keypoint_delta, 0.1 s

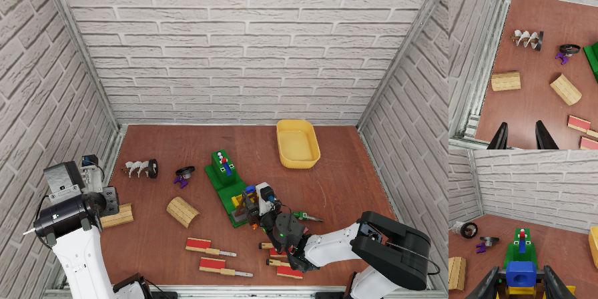R 89 718 418, -42 3 91, 91 0 42, 50. L -310 618 338, -12 79 60, 98 0 20, 28. Camera 901, 0 77 63, 100 0 0

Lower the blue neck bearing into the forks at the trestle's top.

R500502500504500501495500498 L500500500496500499505500501
